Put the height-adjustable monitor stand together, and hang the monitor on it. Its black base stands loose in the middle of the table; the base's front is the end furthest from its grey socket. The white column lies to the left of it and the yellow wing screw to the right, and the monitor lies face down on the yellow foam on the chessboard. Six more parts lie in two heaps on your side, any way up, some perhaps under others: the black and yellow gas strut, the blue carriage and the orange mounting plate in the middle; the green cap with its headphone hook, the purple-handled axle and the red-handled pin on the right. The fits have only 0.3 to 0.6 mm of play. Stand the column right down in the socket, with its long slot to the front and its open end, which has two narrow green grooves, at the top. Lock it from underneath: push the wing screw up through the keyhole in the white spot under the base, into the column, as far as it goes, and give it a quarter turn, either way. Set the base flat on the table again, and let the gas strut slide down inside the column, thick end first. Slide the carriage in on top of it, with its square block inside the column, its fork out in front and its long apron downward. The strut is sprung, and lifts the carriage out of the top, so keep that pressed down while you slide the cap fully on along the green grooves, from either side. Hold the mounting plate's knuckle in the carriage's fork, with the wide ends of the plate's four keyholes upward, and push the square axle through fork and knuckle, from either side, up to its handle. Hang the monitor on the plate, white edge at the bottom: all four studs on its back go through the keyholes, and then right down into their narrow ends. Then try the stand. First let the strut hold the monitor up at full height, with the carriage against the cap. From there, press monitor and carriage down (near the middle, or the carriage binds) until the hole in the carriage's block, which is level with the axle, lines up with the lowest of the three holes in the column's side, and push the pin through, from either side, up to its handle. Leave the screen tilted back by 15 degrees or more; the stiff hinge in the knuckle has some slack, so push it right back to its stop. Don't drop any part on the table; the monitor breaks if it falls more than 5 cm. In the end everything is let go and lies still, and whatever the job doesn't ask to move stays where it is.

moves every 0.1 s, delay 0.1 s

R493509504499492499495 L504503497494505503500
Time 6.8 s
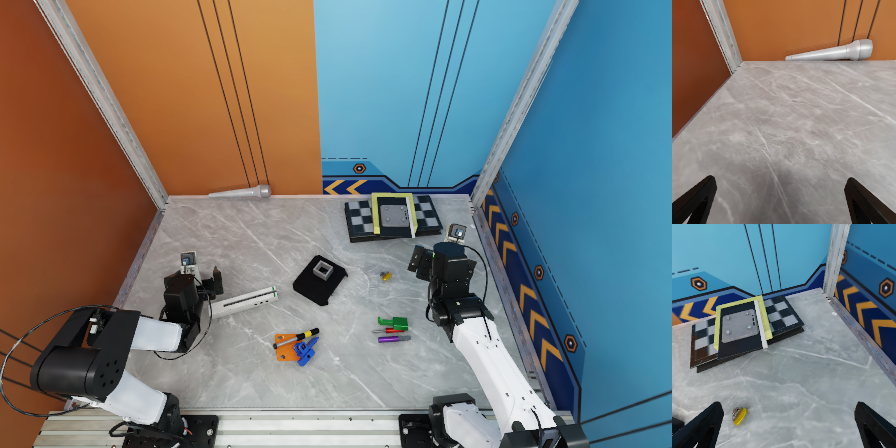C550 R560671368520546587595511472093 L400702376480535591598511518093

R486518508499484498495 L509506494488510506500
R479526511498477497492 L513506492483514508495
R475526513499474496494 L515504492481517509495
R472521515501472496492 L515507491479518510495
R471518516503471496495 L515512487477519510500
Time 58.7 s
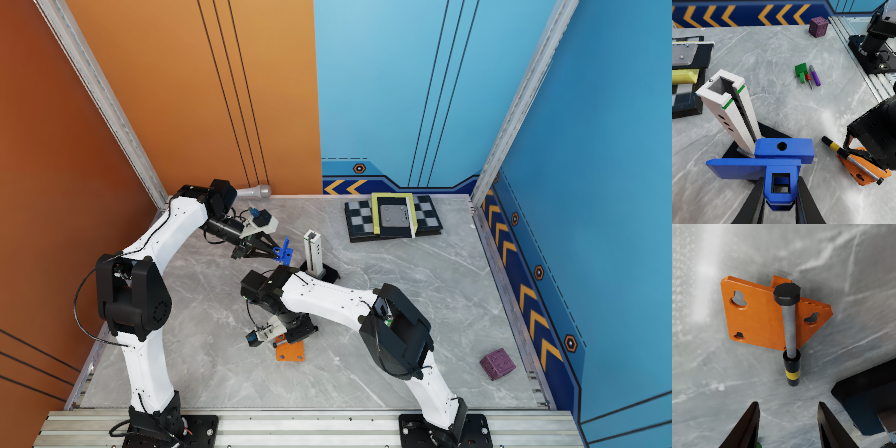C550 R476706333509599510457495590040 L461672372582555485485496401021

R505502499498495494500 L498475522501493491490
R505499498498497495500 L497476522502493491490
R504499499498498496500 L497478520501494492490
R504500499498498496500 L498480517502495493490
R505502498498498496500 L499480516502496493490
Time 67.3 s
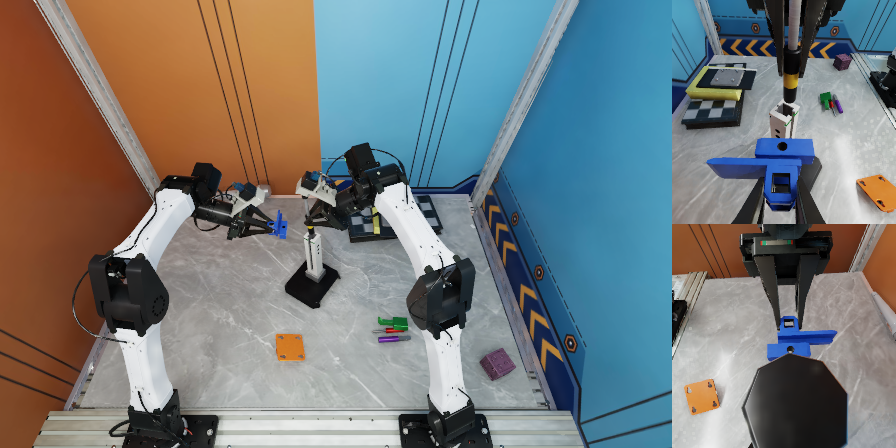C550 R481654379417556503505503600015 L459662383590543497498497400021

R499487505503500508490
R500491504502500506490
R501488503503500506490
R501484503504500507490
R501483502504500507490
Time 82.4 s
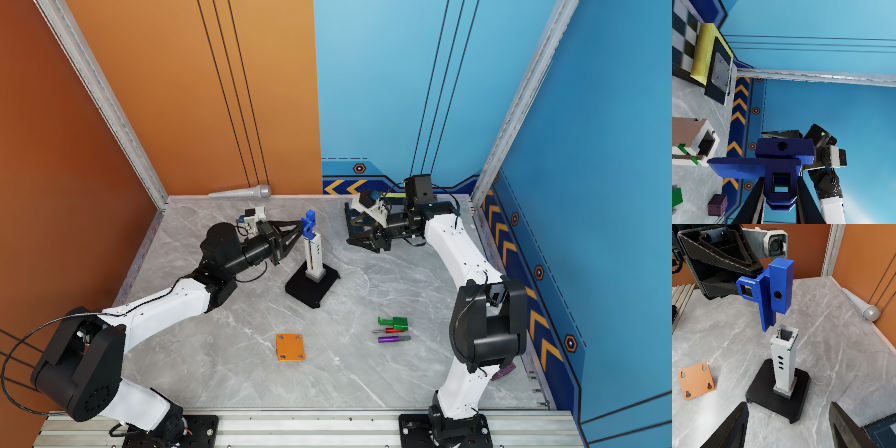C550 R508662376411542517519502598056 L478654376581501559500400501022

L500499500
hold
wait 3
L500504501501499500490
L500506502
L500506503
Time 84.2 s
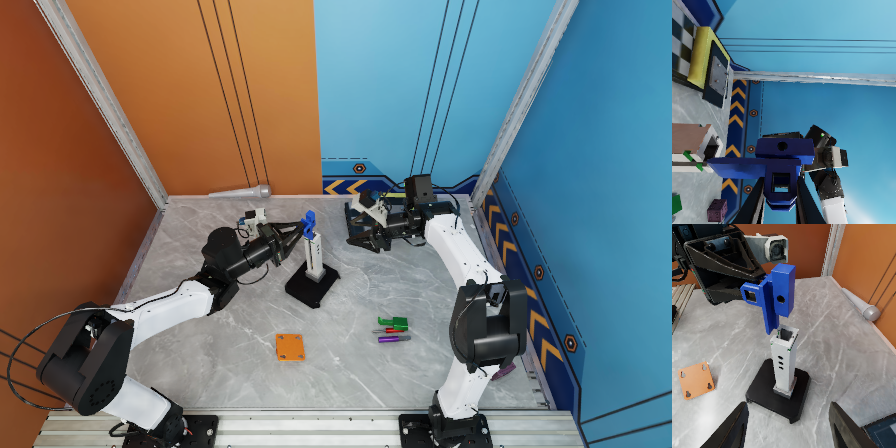C550 R508662376411542517519502598056 L478656377580498559498400499022

L499503501
hold
hold
hold
hold
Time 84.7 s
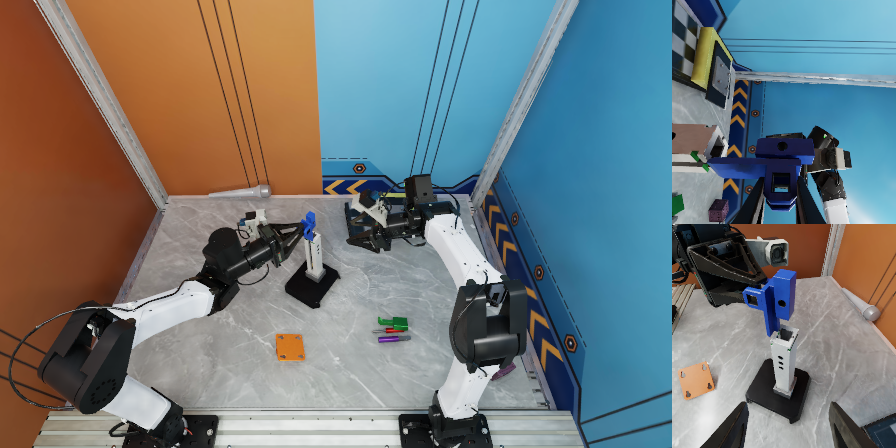C550 R508662376411542517519502598056 L478657377580499560499400500022

L500501500
L500503500501499500490
L500506500
L500508500
L500507500500500500490
L501506500499500501490
L501507500
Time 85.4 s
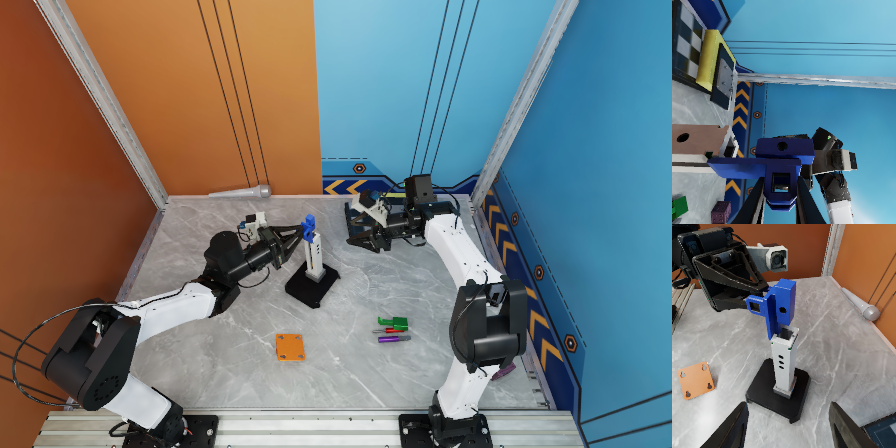C550 R508662376411542517519502598056 L478660377580499561499400500022

L501506500
L501508500
L501508500
L501507500
L501507500
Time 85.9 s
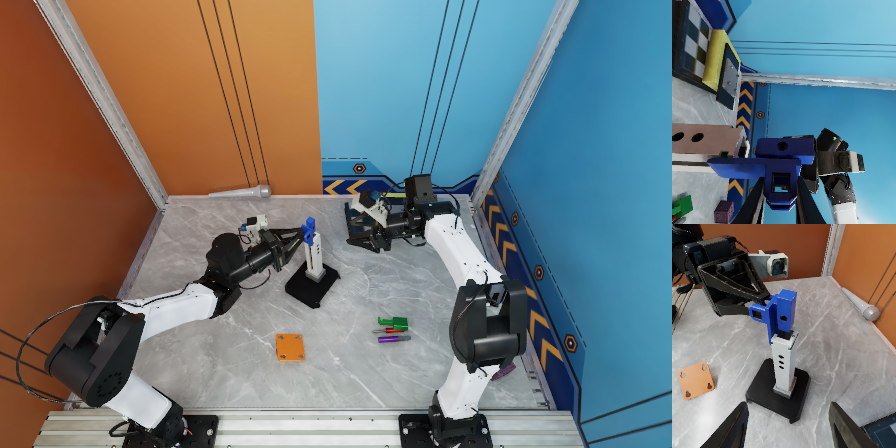C550 R508662376411542517519502598056 L478663377580500561499400501022

L501506499
L501506499
L501507499
L501505500
L501506500
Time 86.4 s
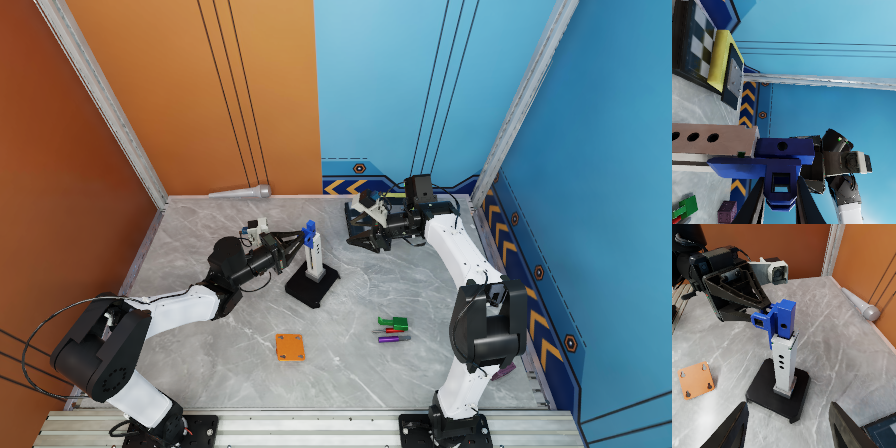C550 R508662376411542517519502598056 L478665377580500561500400501022

L501506499
L500506499
L501507499
L501507500
L501505500
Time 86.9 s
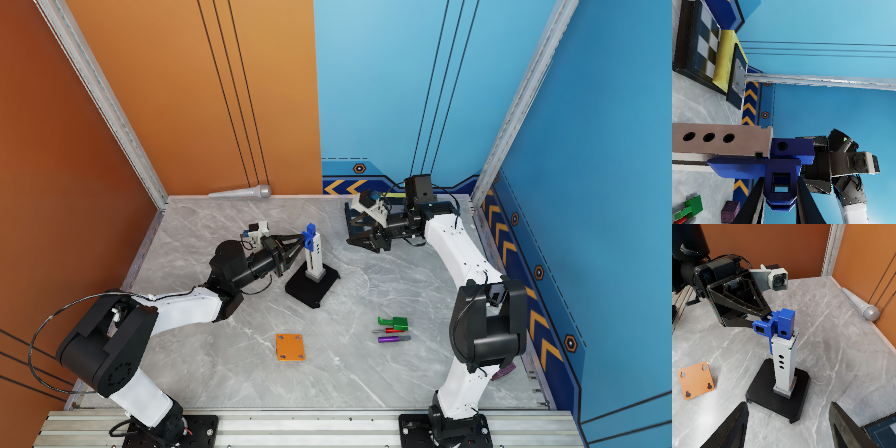C550 R508662376411542517519502598056 L478668377580501561500400501022

L501506499
L501506499
L501508499500501501490
L501508499
L501506499
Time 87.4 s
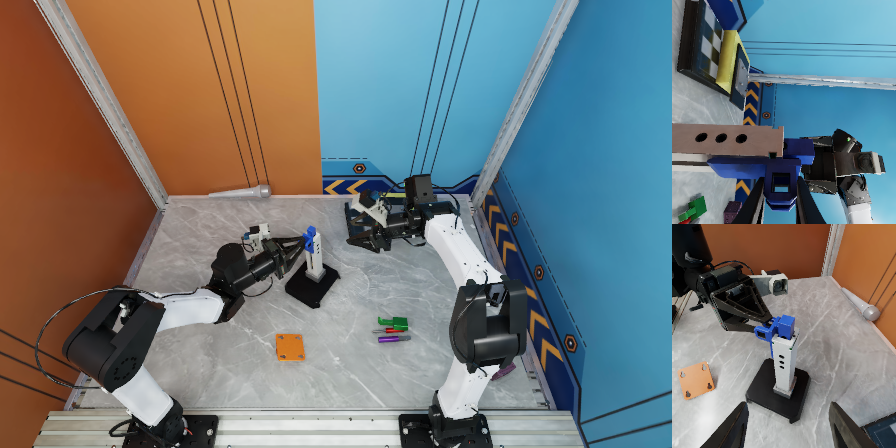C550 R508662376411542517519502598056 L478671377579500561499400501022

L501505499
L501503499
L501503499
L501503499
L501503499
L501503499
L501503499
L500503499
L500502500
L500502500
L500502500
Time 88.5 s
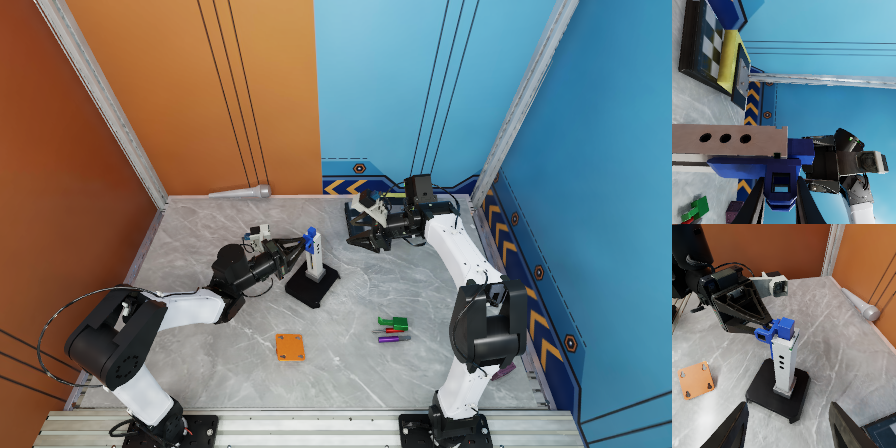C550 R508662376411542517519502598056 L478672377580500560500400500022

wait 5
R507509490498506497500 L500502500499500500514
R514517480495512494500 L500502500499500500507
R515517478495512494500
R517511477496515493500 L500500500500500500516
R520511479497517492500 L500498500501500499519
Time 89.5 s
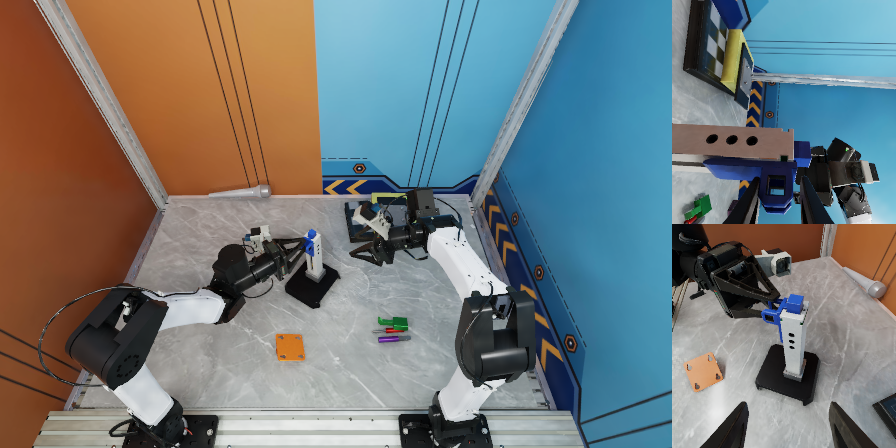C550 R510668371414548519525507596056 L478673377580501560501400501029

R518514480496516493500 L500498500501500499511
R520516479495517492500 L500498500501500499520
R521518479495518491500 L500498500501500499520
R519518480495516492500 L500498500501500499511
R520518478495517492500 L499498499501500499509
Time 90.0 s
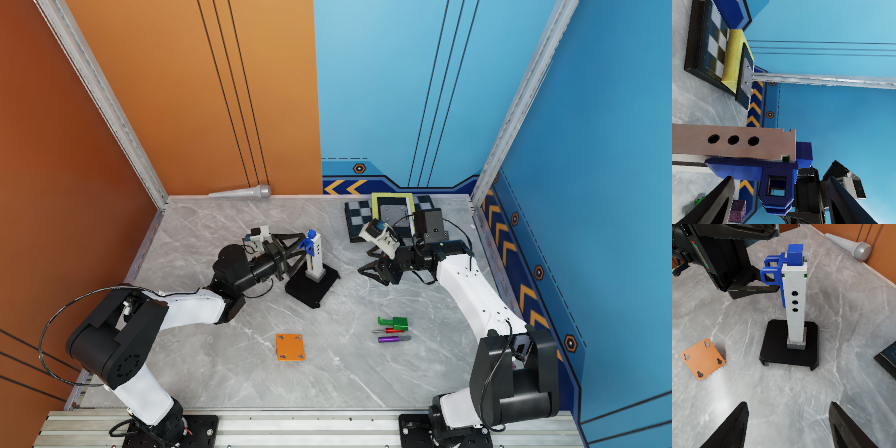C550 R517674360425559531545510589056 L478673377580502560501400502067

R522520476494518491500 L498498498501500499509
R519519477495516492500 L497498498500500499505
R520519475494517492500 L494497495500501499505
R520522472493518491500 L491496491
R518522474493515493500 L491493490
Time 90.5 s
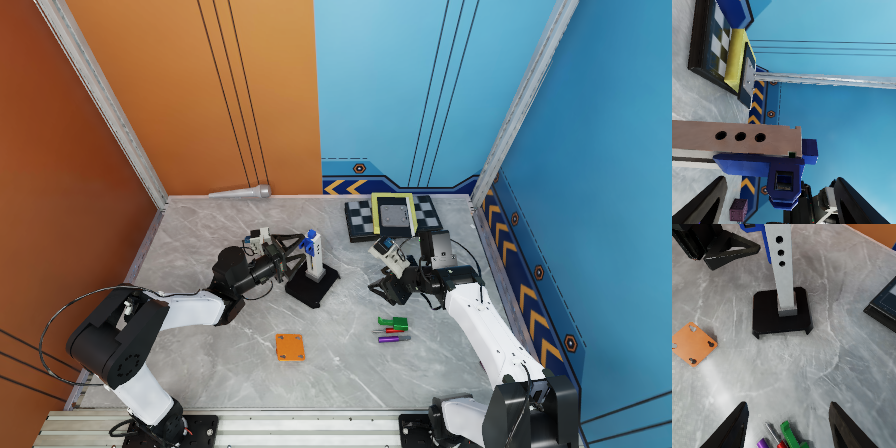C550 R523680352439568541562509578056 L477675376580503560501400503079

R519523472493516492500 L483491485502501500500
R521525471492518491500 L477489481503501501500
R519523473492516492500 L478491482503501502500
R521523471492517492500 L488493488505503508500
R523526470492518491500 L497497494507504515500
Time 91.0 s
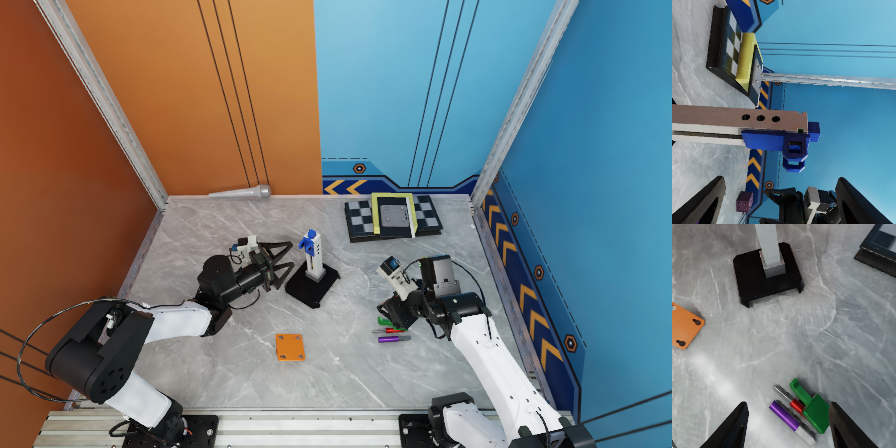C550 R529686342452576544575509566056 L470676371579504561502400503080

R520525472492516492500 L500499496506504515500
R522525471492517491500 L501497498508504517495
R524526470492519491500 L502494499509505519495
R521524472493517492500 L502493499508504517500
R523525471493518491505 L502490498509505518500
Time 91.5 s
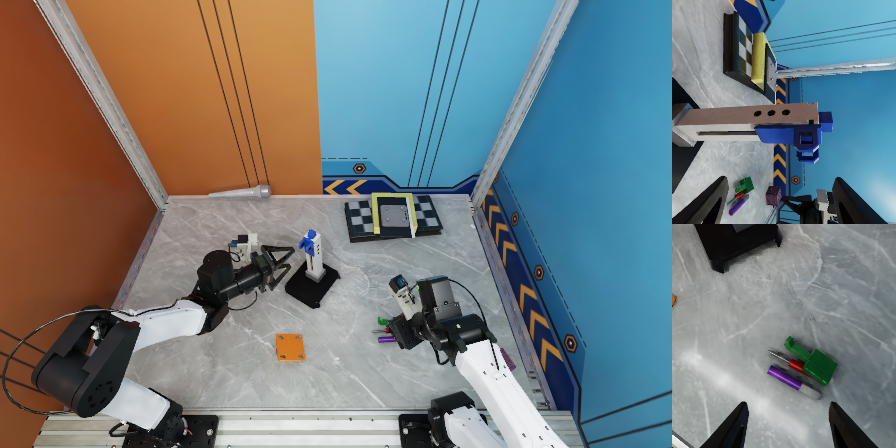C550 R535694331469584545587505549056 L470678370580515558522403495075

R523525472493518490505 L501492497509505517500
R522525473493516491500 L500492498508504516500
R515517483496510494500 L500491498510504518495
R507509493499504498500 L501489498511504520495
R502505498 L502487498512504522494
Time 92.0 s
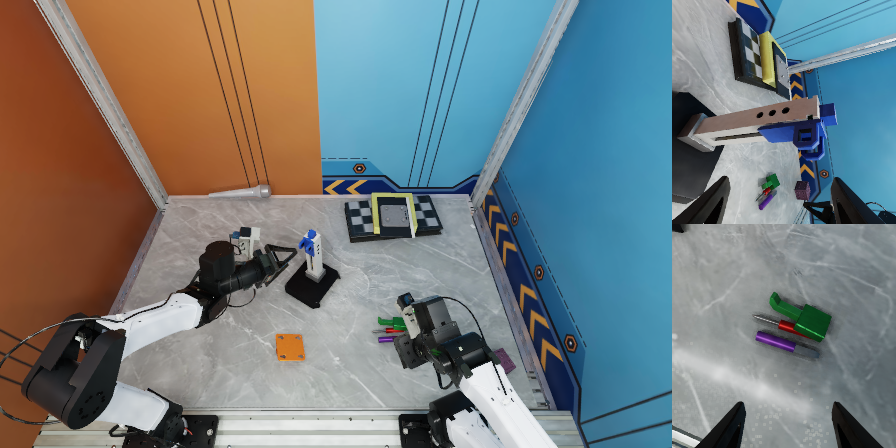C550 R540699323482588543593501536061 L470677370579526555540410485072

R501505498 L501487498513504523500
R501505498 L499489499513504524500
R501505498 L498491499513503525500
R501505498 L498490499513503525495
R501506498 L498489498513503525495
